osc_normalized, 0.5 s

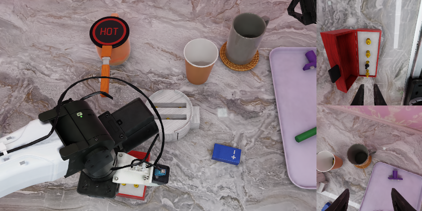R 438 -270 260, 52 18 -84, 33 -94 1, 64. L 149 114 109, 5 4 -100, -99 13 -4, 15. Camera -5 1 723, 45 2 -89, 1 -100 -2

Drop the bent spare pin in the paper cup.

[0.000, 0.000, 0.000, 0.000, 0.000, 0.000, -0.36, 0.001, 0.003, 0.001, -0.006, -0.006, 0.007, 0.67]
